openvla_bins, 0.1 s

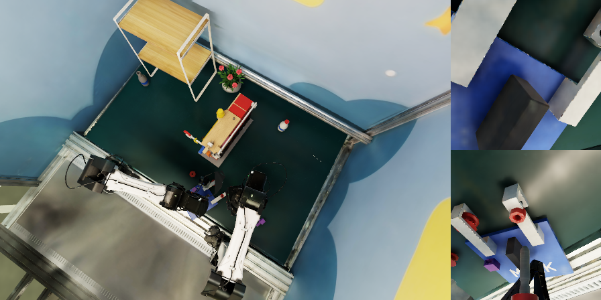R 15 200 839, -37 18 91, 13 98 -14, 14. L -101 243 936, 37 32 87, 85 27 -46, 0. Camera 1007, 1 -21 -98

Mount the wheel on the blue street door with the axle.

127 129 127 131 127 113 0 124 122 126 134 132 141 0
